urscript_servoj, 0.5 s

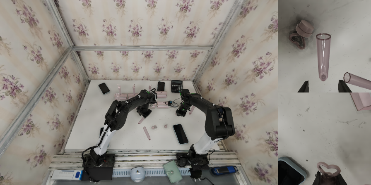R joints 2 98 64 -51 -4 -54, 309 -276 63, 8 7 -99, 84 -54 2, 21. L joints -45 130 110 -76 1 -4, 294 9 60, -8 7 -99, -66 -75 0, 41. Camera -133 56 875, 63 -2 -77, -2 -100 1
servoj([0.0424, 1.7079, 1.1086, -0.8960, -0.0642, -0.9495]) # right
rq_move(198) # right
servoj([-0.7862, 2.2733, 1.9197, -1.3221, 0.0133, -0.0612]) # left
rq_move(143) # left

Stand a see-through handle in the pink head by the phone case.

servoj([0.0785, 1.8103, 1.0418, -0.8227, 0.0235, -0.9557]) # right
rq_move(215) # right
servoj([-0.7862, 2.2733, 1.9188, -1.3221, 0.0141, -0.0612]) # left
rq_move(140) # left
